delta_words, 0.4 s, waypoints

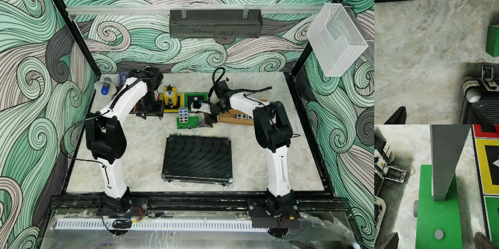R 40 836 541, -75 66 -4, -7 -2 100, 75. L -165 749 492, -3 100 0, 100 3 -6, 63. Camera 888, -1 85 52, 100 2 0

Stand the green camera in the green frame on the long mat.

R down 25 away 1 tipnear 2 cw 1 tipright 2 open 1 L right 4 up 4 near 6 cw 1 tipright 2 open 1
